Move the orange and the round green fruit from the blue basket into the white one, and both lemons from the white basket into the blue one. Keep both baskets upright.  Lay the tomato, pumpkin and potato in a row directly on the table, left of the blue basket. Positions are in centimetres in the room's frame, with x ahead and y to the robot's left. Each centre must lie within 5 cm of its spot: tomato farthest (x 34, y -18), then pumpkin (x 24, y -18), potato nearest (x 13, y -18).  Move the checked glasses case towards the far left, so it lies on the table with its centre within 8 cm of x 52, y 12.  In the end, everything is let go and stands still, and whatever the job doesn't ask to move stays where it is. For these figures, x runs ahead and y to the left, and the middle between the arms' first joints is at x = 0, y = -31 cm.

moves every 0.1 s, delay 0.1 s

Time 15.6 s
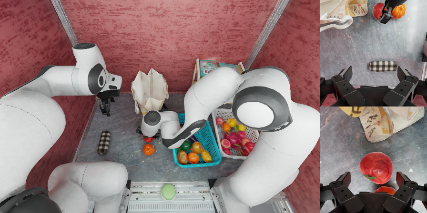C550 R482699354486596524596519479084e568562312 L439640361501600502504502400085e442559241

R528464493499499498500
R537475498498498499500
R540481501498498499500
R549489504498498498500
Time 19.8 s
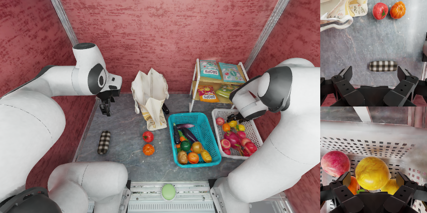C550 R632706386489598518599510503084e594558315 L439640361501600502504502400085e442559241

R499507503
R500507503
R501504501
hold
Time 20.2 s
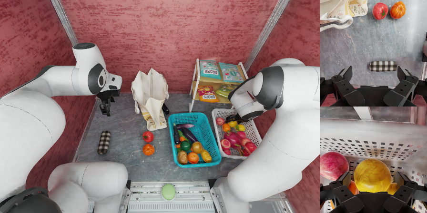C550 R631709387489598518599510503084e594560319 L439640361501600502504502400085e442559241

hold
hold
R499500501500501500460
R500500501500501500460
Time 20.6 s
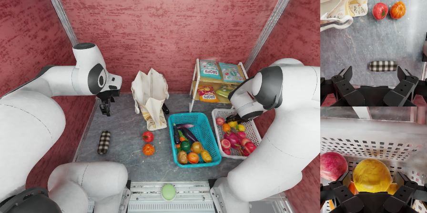C550 R631709387489598518599510503083e594560320 L439640361501600502504502400085e442559241

R500500500500500500460
R500501500500500500460
R499498499500500500460
R498494500500500500460
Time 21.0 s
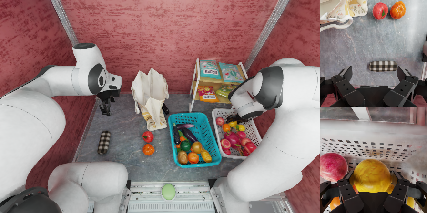C550 R632709387489598518599510503067e594560319 L439640361501600502504502400085e442559241

R496488500500500500460
R495483500
R492478498
R491474498499501500490
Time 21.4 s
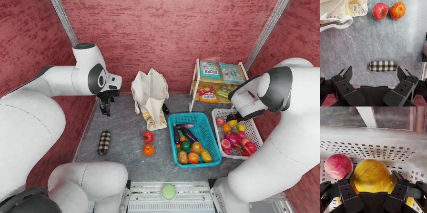C550 R630704387489598519599511503067e595558313 L439640361501600502504502400085e442559241

R487472497499503500490
R485472497499505500490
R480475495498507501490
R479477495497509501490
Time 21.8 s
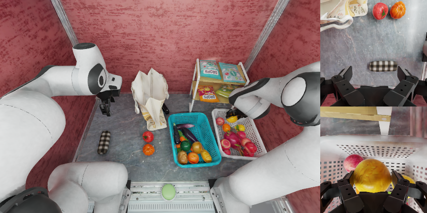C550 R624692387490598518599511497067e600553298 L439640361501600502504502400085e442559241

R475480494496512501490
R472481494496515500490
R466481492496517500490
R464480491496518501490
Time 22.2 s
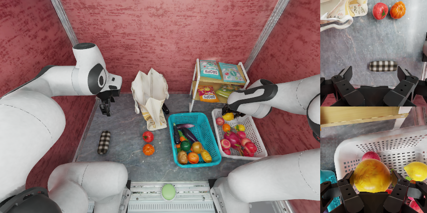C550 R613684384491598515597512477066e603551284 L439640361501600502504502400085e442559241

R461480491496520501490
R459481491495521501490
R456485490495522500490
R455487490495523500490
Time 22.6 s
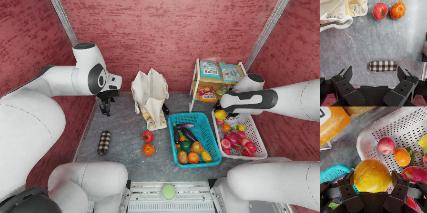C550 R596676380493599511585512448066e601551274 L439640361501600502504502400085e442559241

R453493490496524499490
R451499490496525499490
R455521492496523499490
R460541493496521500490
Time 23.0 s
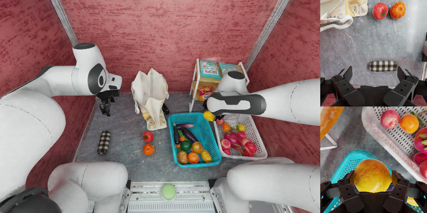C550 R576674376498600507561507421066e596551273 L439640361501600502504502400085e442559241

R477557498498513500490
R489558501500505500490
R499546502
R500538502
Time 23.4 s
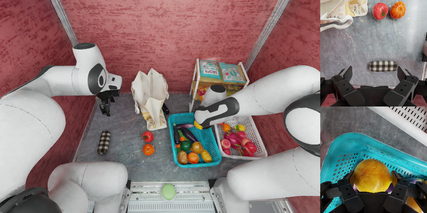C550 R568696374499600504547504412066e590552292 L439640361501600502504502400085e442559241

R499524502
R499519501
R500512501
R500510501
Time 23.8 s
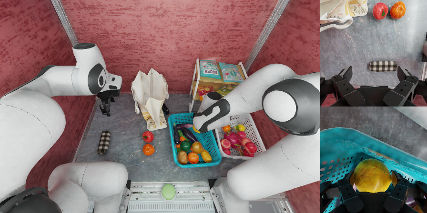C550 R567707374499600504547504412066e587554304 L439640361501600502504502400085e442559241

R500505502
R500501501
hold
hold
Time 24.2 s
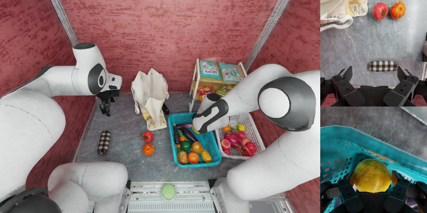C550 R567708374498600504547505412066e586555307 L439640361501600502504502400085e442559241

hold
R500500500500500500514
R500499500500500500510
R500496500500500500510
R500493500500500500505
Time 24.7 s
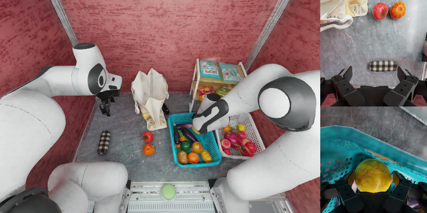C550 R567708374499600504547505412074e586555306 L439640361501600502504502400085e442559241

R500486499
R500482498
R500470497
R500461497
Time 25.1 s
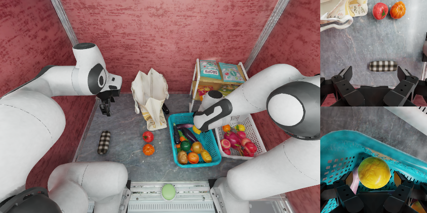C550 R568702374499600505547505412077e588553298 L439640361501600502504502400085e442559241

R509450498501499497500
R518445498503498494500
R540462501507497486500
R554480503509495481500
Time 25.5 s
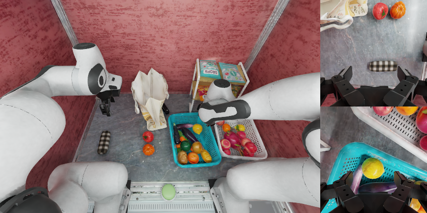C550 R574681374505599509549505413077e592551278 L439640361501600502504502400085e442559241

R563499505505495477500
R563500508500496477500
R563499509491498478500
R560501508484499479500
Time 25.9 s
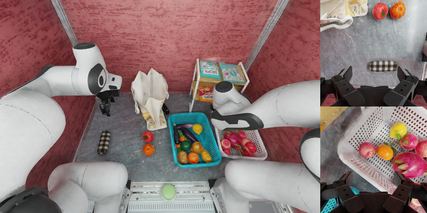C550 R604678376540591512554487417077e590551276 L439640361501600502504502400085e442559241

R557511507482500483500
R555521506485500486500
R543531501491500492500
R530531501497499497500
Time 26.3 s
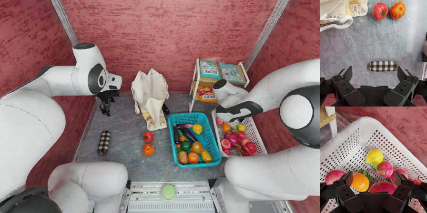C550 R625684377557582494549460422077e592552293 L439640361501600502504502400085e442559241

R514522501
R510515500
R503508501
R500504501
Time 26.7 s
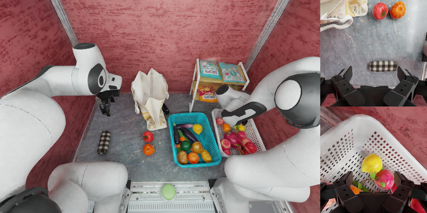C550 R632692377559581493549458423077e596553302 L439640361501600502504502400085e442559241

R499501501
R499501502
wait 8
R505508499500501500491
R511517498500501500491
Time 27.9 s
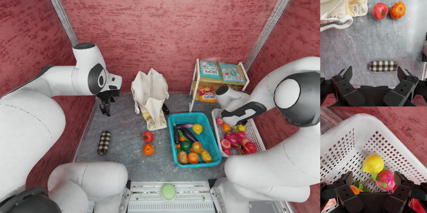C550 R632693377558581493549458423076e597554304 L439640361501600502504502400085e442559241

R520529497500500500493
R524533498
R519526499
R513518501
